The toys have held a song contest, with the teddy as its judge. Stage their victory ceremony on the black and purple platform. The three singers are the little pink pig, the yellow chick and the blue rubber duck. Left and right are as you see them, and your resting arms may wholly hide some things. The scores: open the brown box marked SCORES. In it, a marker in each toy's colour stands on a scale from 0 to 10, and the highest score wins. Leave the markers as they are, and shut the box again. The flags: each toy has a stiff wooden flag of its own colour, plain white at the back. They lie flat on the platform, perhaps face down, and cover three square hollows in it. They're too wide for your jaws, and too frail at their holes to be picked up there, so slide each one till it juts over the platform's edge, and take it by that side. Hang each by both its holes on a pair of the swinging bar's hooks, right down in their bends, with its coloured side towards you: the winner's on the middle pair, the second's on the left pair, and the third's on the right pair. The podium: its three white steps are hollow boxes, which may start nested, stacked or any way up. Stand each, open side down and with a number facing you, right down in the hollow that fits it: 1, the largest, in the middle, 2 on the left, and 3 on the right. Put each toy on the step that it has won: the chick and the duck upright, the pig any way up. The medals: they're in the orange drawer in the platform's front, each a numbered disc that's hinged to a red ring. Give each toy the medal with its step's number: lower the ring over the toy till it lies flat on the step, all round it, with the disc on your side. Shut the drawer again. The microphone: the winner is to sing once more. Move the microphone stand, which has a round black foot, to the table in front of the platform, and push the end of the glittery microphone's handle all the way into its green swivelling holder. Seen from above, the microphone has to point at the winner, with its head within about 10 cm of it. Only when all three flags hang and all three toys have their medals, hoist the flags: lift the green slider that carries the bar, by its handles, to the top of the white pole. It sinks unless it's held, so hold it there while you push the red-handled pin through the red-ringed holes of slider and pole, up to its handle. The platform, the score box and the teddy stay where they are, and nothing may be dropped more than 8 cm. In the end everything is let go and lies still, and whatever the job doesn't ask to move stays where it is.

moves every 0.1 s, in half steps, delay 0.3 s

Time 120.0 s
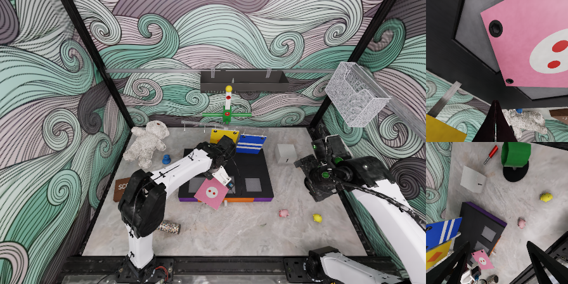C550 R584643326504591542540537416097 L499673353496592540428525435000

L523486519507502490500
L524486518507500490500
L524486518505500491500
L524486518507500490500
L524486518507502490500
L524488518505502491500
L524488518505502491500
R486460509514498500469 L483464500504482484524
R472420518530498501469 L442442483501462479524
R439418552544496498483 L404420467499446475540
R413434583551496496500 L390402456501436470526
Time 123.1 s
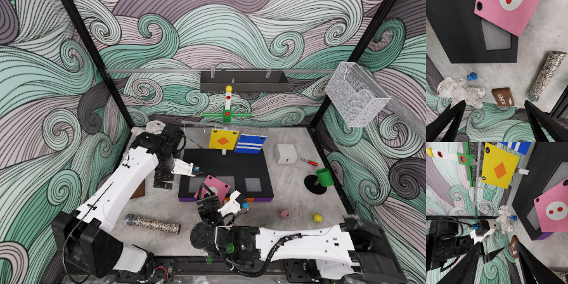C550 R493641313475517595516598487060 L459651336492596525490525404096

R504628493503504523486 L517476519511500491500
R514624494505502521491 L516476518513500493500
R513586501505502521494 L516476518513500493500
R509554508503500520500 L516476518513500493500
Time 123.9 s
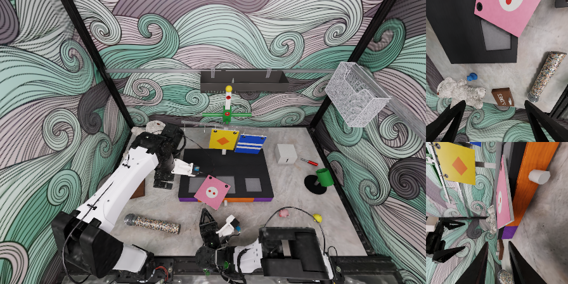C550 R492679310476511596507599491036 L459651336492596525490525404096

R497506503 L512480517510500493500
R496506502 L513480515510500493500
R499510501 L515480517510500493500
R499510501 L513480515510500493500
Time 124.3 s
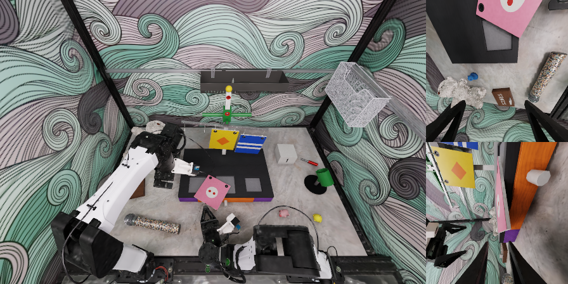C550 R493680313477508597501600492036 L459651336493596526490525404096

R499512501 L513482515510500493500
R499512501 L513482515510500493500
R499512501 L513482515510500493500
R499512501 L513482515510500493500
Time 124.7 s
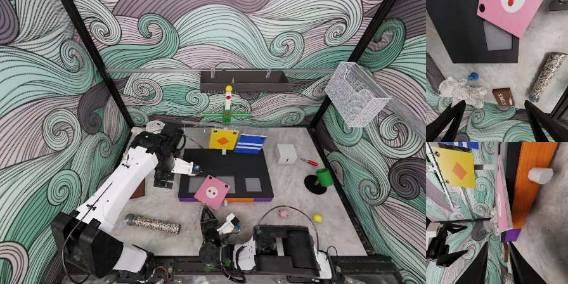C550 R493679313476508597500600492036 L460650336493596526490526404096

R499512501 L513482515510500493500
R499510501 L513482515510500493500
R501506501 L512484514510500493500
R500502500 L509488511507500496500
L504494507
L503496506
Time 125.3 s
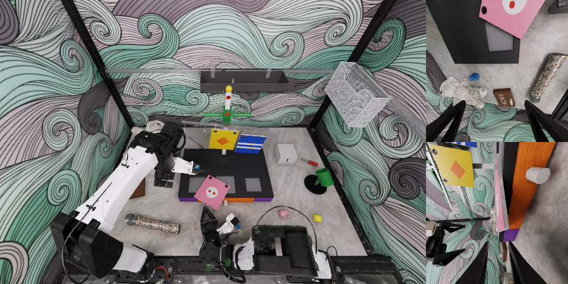C550 R492681313475508597502600492036 L460649337494596528491527404096

L503498506
L503498506
L503498506
L502500504
L503500503
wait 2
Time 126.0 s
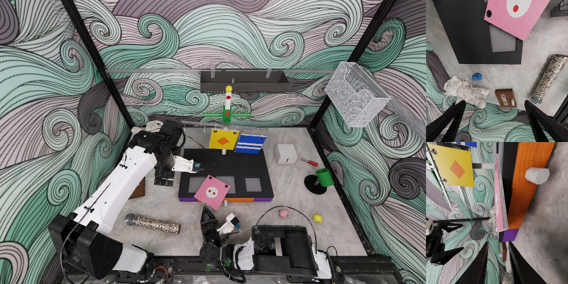C550 R492681313475508597502600492036 L461648337495595530491529405096

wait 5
R502502513
R505504524
R506504522
R508502524
R505502518
R505502521
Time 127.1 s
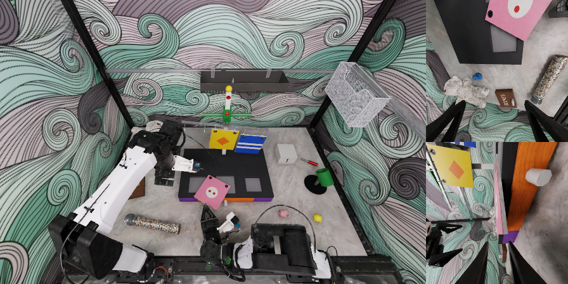C550 R493681315476508597502600492036 L461648338496595530492530405096

R503504514
R505504513
R503502511
R505502515
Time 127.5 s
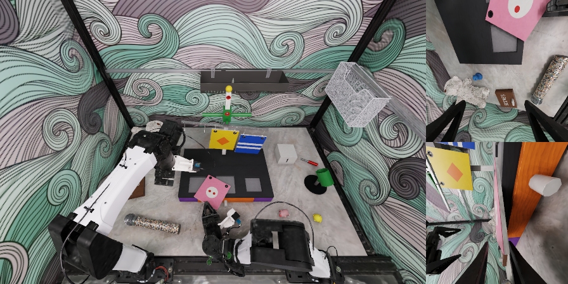C550 R494682318476508597501600492036 L461648338496595530492530405096

R505502518
R505502513
R503502506500498500476
R501500501500498500476
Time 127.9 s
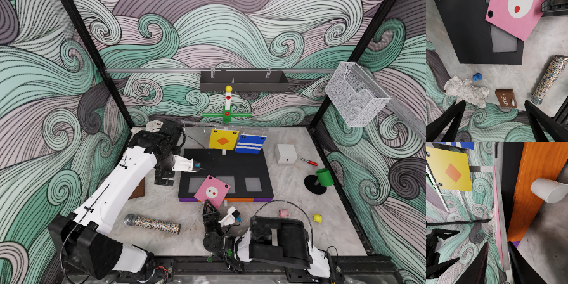C550 R494682321476508597502600492036 L461648338496595530492530405096

R501500501500498500486
hold
hold
hold
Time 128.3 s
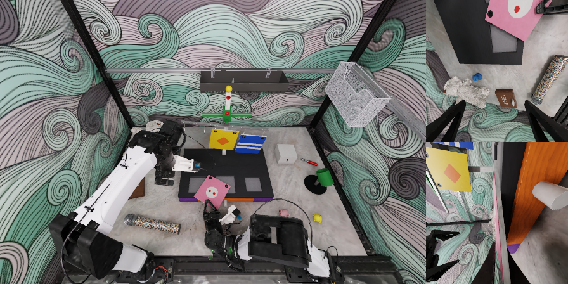C550 R495682322475508597502600492012 L461648338495595530492530405096

hold
hold
hold
hold
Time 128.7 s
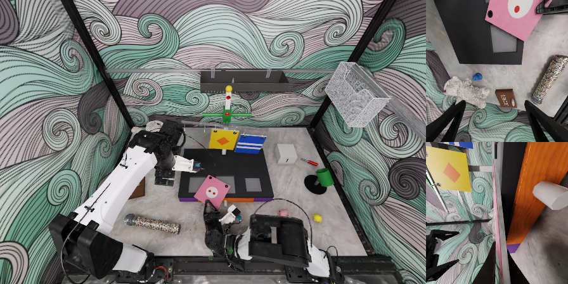C550 R495682322475509596502600492012 L461648338495595530492530405096

hold
R500496500
R500490500
R500486500
R500482500
R500468500500500500489
R499456501500500500489
R499446501
R500454497
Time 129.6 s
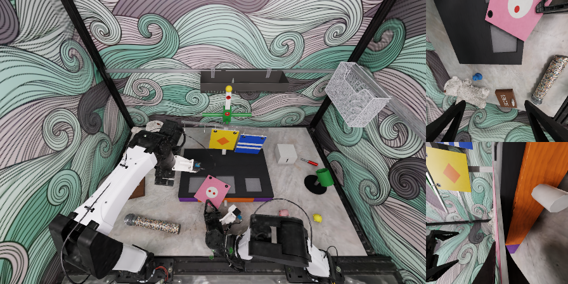C550 R495683322475509596502600492012 L461648338495595530492530405096

R501458499
R501462499
R499474499
R500482500
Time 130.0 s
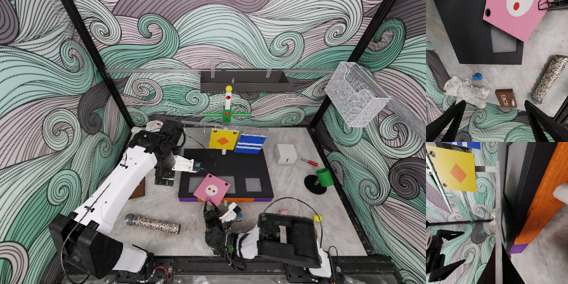C550 R495676322475508596502600492005 L461648338495595530492530405096

R500482500
R499480499
R499478499
R499478499
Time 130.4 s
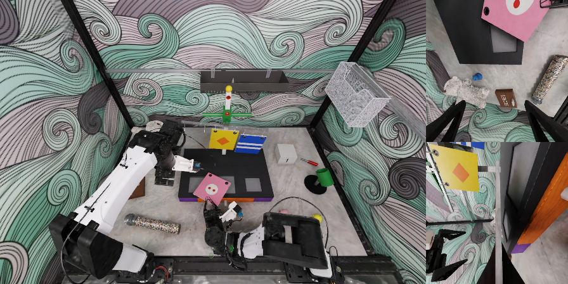C550 R495675322475509596504600491005 L461648338495595530492530405096

R500478500
R499478499
R499478499
R499478499
R499478499
R499478499
R499478499
R500484500
R500494500
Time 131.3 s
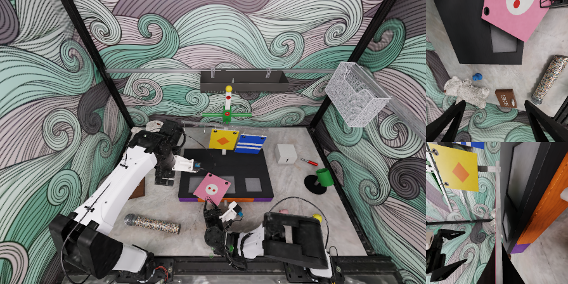C550 R495675322475509596504600491005 L461648338495595530492530405096

hold
hold
hold
R486458514511484503497 L459478485508472488500
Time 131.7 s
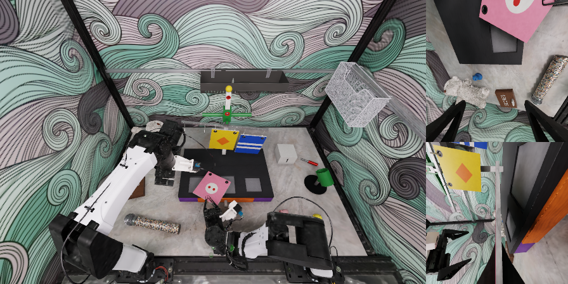C550 R495672322475509596502600492005 L461648338495595530492530405096

R472416529523468505497 L419454469518446478500
R461374541533456512497 L391438455523430470500
R450348541540448516497 L388432446526426467500
R441338533543442516497 L428456456516446474500
R437340526546438513497 L460486467505464480500
R434344523544438514497 L488508480497484489500
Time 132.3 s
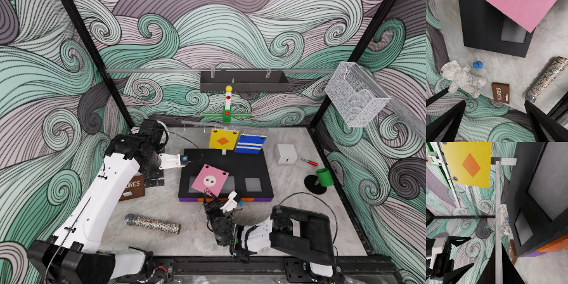C550 R493664328465502594503600499005 L449640335496592539518539410096

R435346519543440516497 L498512484496492493500
R448384514533454512497 L498510484497496494500
R461422512523466508497 L497508486496496496500
R472454512514478505497 L497508486
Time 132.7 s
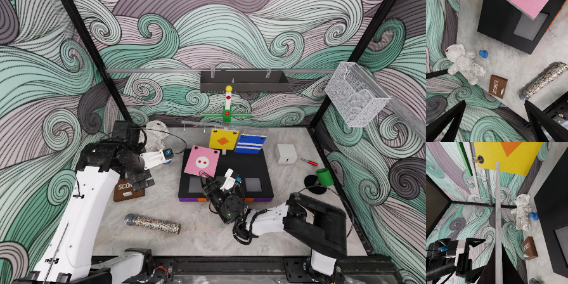C550 R488644337444485582496599516005 L441635332496590544538543418096

R479468519510484504497 L497506486
R483474515509490505497 L497504489
R485482507507492504497 L497504489
R484490499504492504497 L497504489
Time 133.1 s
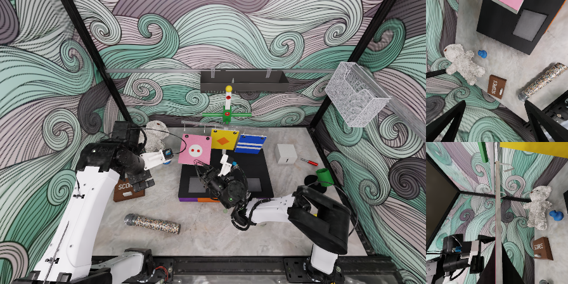C550 R484635342434476572491597524005 L442636331496590544539541418096

R486494498504494504497 L497504489
R487492499504494504497 L497504489
R487490499504496504497 L497504492
R489490500504496504497 L498504493
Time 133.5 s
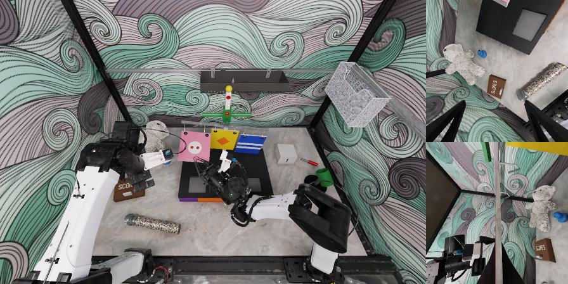C550 R483633343433475570490596525005 L442636331497590543539541418096

R489490500506496506497 L500502494
R489488500504496507497 L500502497
R489488500504496507497 L500502497
R490486499504496507497
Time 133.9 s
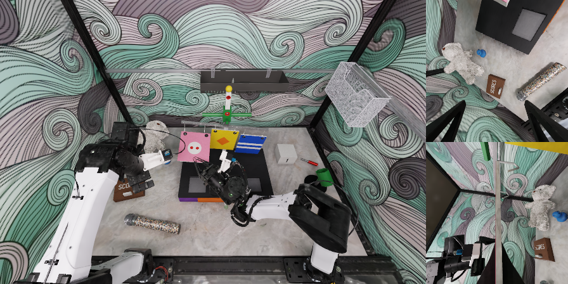C550 R483633343433476570491597525005 L441636330497590543540540418096

R490486499504496507497
R490486499504496507497
R490488499504496507497
R490488499504496507497
R492488500504496507497
R493484499504496507497
R493484499504496507497
R494484500504498507497
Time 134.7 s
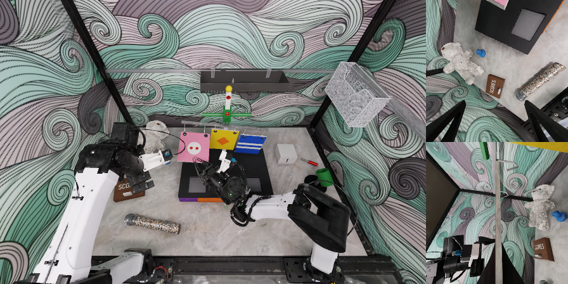C550 R483634343432476570491597524005 L441636330497590543540540418096

R494484500504498507497
R494484500504498507497
R494484500504498507497
R494484500504498507497
R494484500504498507497
R496486499504498507497
R499490499503498506497
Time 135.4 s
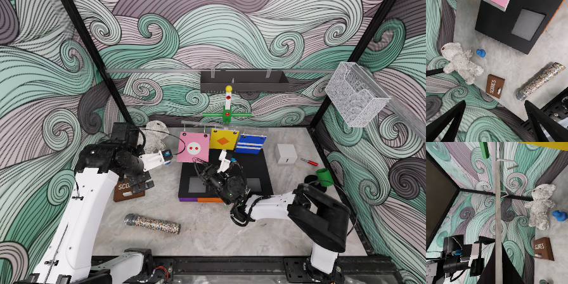C550 R482634343432476569491597525005 L441636330497590543540540418096

R500492497
R500494497
R501494499
R501494499
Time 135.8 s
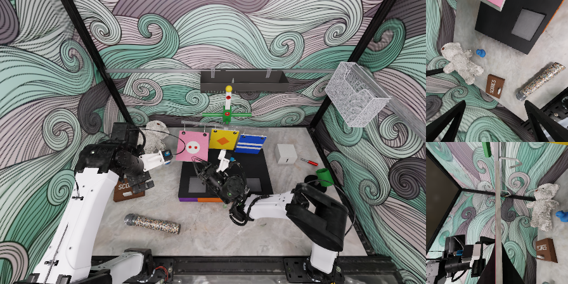C550 R482633343432474569489596526005 L441636330497590543540540418096

R499496499
R499496499
R500496500
R501496499
R501496499
R501496499
R501496499
R501496499
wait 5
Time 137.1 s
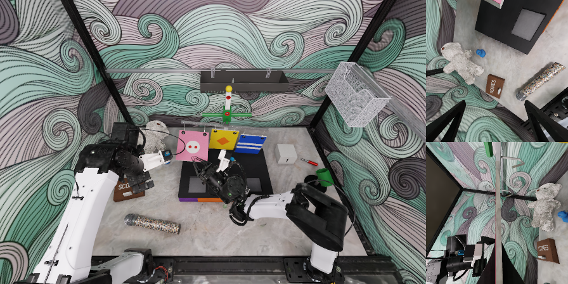C550 R482632343432473568488596526005 L441636330497590543540540418096

hold
R500502508
R499502516
R501502523
R498502526
R498502517
R495504514
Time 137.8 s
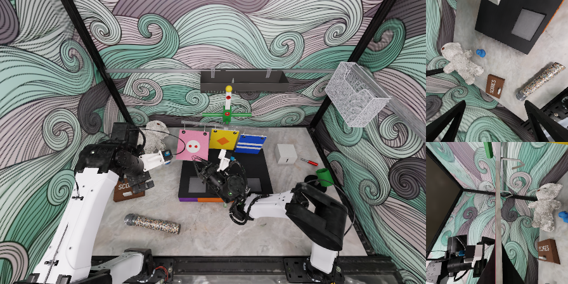C550 R482632344432472568488596526005 L441636330497590543540540418096

R495508511
R493510513
R496514513
R496512513
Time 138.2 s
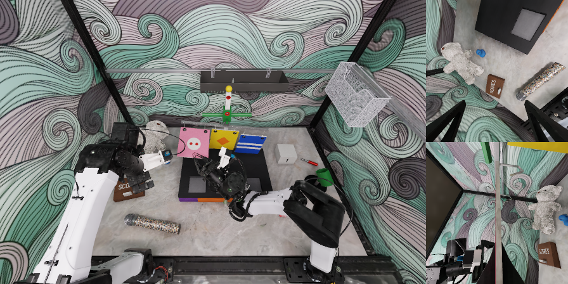C550 R482632347433472568487596526005 L441636330497590543540540418096

R497510511
R497502509
R499498504
R497494503
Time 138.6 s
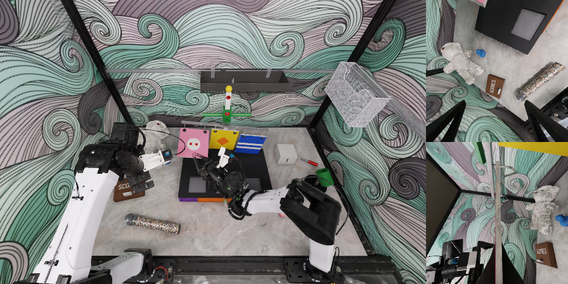C550 R482634348432473568488596526005 L441636330497590543540540418096

R499494501
R499494501
R499496501
R499498501
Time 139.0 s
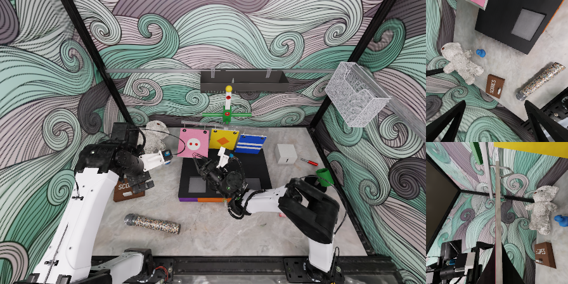C550 R482635349432474568488596525005 L441636330497590543540540418096

R499498501
R499496501
hold
hold
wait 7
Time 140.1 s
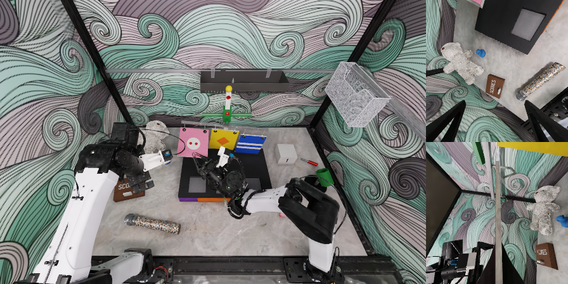C550 R482634349432473568488596526005 L441636330497590543540540418096

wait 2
R500504503
R499510504
R499512504
R499514504
R502510504
R500510506
R502512507
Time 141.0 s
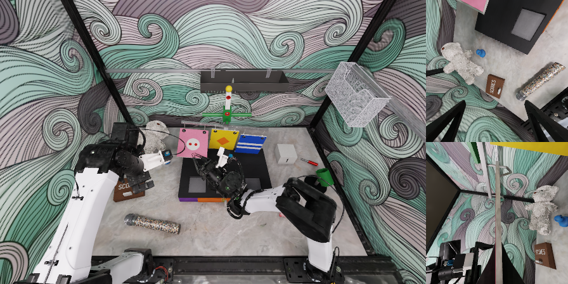C550 R481636350432474568488596525005 L441636330497590543540540418096

R500514508
R500510506
hold
hold
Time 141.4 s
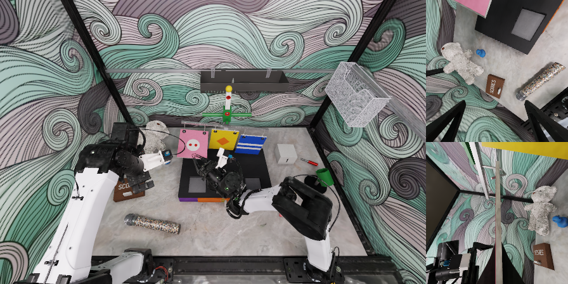C550 R481638351432473569488596526005 L441636330497590543540540418096

hold
hold
hold
hold
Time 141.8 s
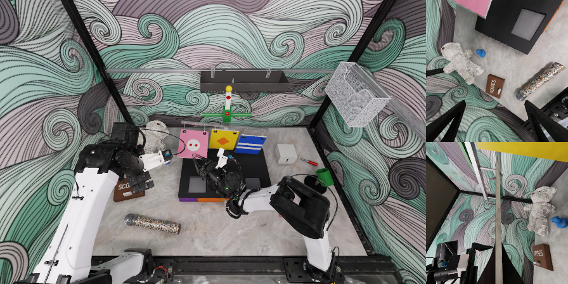C550 R481639351432473569488596526005 L441636330497590543540540418096

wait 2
R502502504
R500504508
R500506514
R499508516
R499508510500500500514
R500506506499500499511
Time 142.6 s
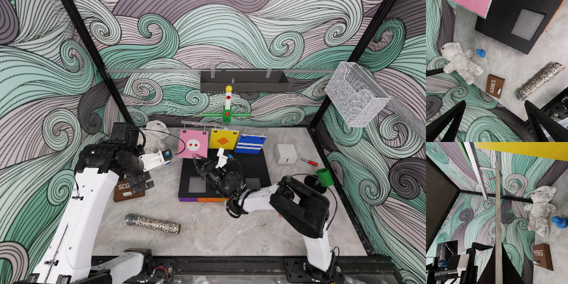C550 R481639352432473568488596526005 L441636330497590543540540418096

R500506503499500499508
hold
hold
hold
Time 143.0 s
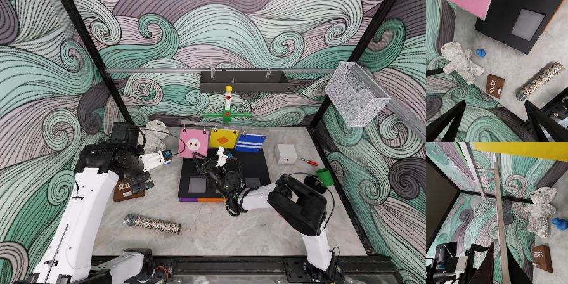C550 R481640353432472568487595527016 L441636330497590543540540418096

R499516510489500503516
R498530520478498509516
R498542528471498511517
R497552533466498509508
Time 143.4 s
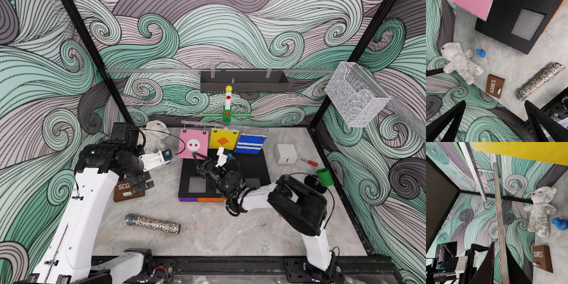C550 R481640353432472568487596526018 L441636330497590543540540418096

R497554535473498505512
R495552537482500502508
R494548538489500497511
R492546537491500497507
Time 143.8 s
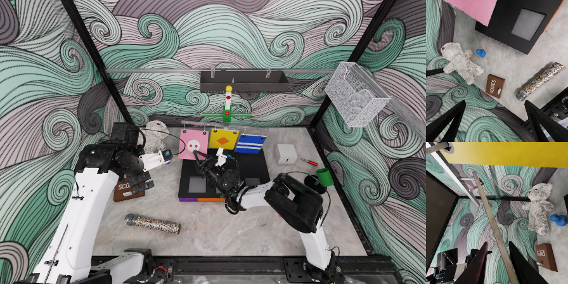C550 R481644357433475569480597516040 L441636330497590543540540418096

R492536537494498497511
R494532538496498496508
R495534528484498496509
R495540520473498496505
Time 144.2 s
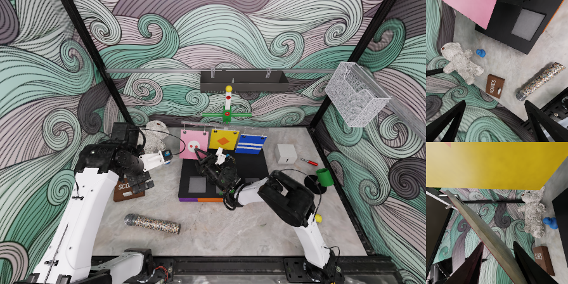C550 R480650363434478571479597511053 L441636330497590543540540418096

R493546507460498495508
R492550503452498496505
R494544500446498496508
R499532499446500498505
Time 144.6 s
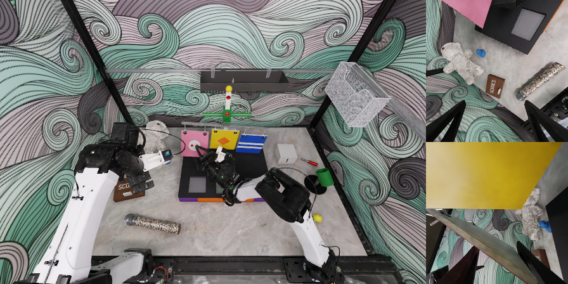C550 R480655368433482572479598505065 L441636330497590543540540418096

R499514477450494500505
R499506460455488498500
R499502460467488497500
R500506453476486496500
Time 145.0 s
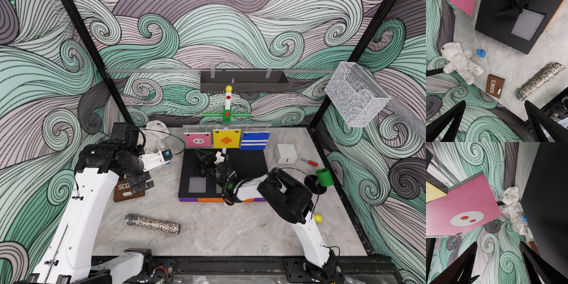C550 R480664369432500573481597483073 L441636330497590543540540418096

R500512450481486493500
R502514446484486493500
R502502452489486495500
R499492455491488497500
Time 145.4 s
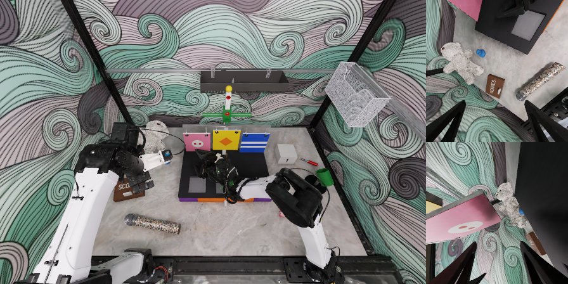C550 R479663365428510569481592466075 L441636330497590543540540418096

R496490458494488497500
R498492462494490497500
R496494460494490497500
R498494459494490497500
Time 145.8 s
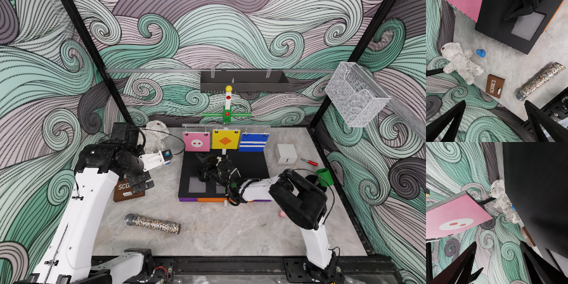C550 R480665361425515565484591461075 L441636330497590543540540418096

R499492460496492496500
R499490466496494496500
R498490473497496497500
R499492477
